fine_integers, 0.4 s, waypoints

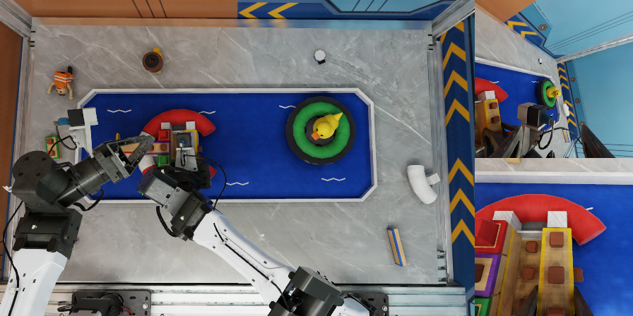R 379 102 61, 65 4 -76, 5 -100 -1, 31. L 391 171 245, 59 -77 -26, -16 -43 89, 61. Camera 301 -10 860, 10 -1 -100, 1 -100 1
37944,10197,6123,-29174,-594,-10802,3107,39139,17066,24462,18819,2440,7296,6103

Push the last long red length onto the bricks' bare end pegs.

39119,9710,6172,-29038,-85,-12131,48,39138,17063,24460,18814,2435,7292,6206
